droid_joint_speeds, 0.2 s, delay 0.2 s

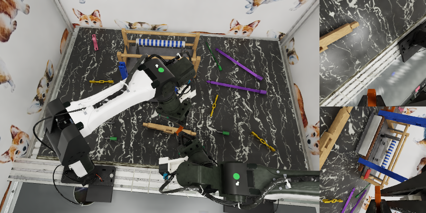R joints 93 65 43 -26 51 -64, 136 -29 191, 78 40 -47, 29 44 85, 6. L joints -51 102 94 -72 30 -23, 179 -27 189, -28 -43 -86, -39 -76 51, 11. Camera -33 35 801, 40 3 -92, 8 -100 1

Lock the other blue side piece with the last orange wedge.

[-0.02, -0.01, -0.02, 0.04, -0.02, -0.03, 1.00, 0.00, 0.00, 0.00, 0.00, 0.00, 0.00, 0.66]
